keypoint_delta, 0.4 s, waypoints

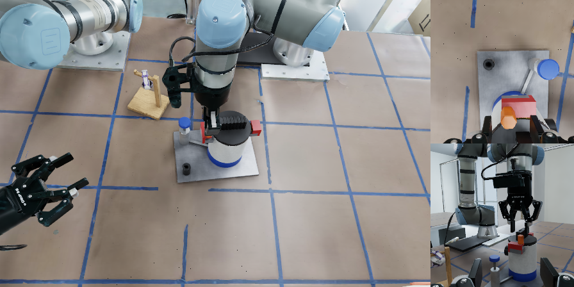R -229 574 252, 79 0 61, 61 0 -79, 64. L 37 609 401, 0 100 0, -13 0 99, 44. Camera 811, 8 87 49, 100 -9 0

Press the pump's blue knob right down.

R500500500497500504503500497 L445513554506500455494500543
